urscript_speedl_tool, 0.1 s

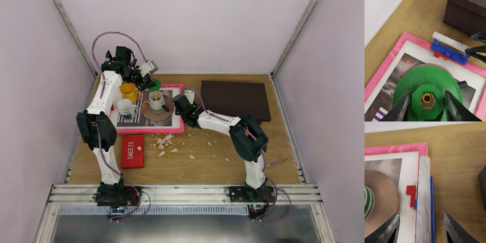R 14 833 603, -7 57 82, 99 12 1, 35. L -142 711 640, 60 71 37, 51 2 -86, 26. Camera 950, 0 86 51, 100 0 0

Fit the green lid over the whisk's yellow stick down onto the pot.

speedl(in_tool([0.000, 0.000, 0.000, 0.00, 0.00, 0.00]), a=5) # right
rq_move(154) # right
speedl(in_tool([0.000, 0.000, 0.000, 0.00, 0.00, 0.00]), a=5) # left
rq_move(255) # left
